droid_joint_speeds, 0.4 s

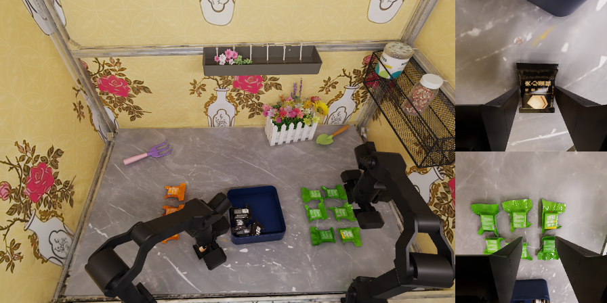R joints -7 88 72 -74 3 82, 262 -345 127, -1 -5 -100, -100 -1 1, 44. L joints -42 94 53 -49 0 19, 196 130 21, 0 0 -100, -88 -48 0, 45. Camera -116 53 898, 63 -1 -78, -3 -100 -1

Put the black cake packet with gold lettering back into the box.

[0.00, 0.00, 0.00, 0.00, 0.00, 0.00, 0.49, 0.00, -0.17, 0.36, -0.53, 0.00, 0.00, 0.50]
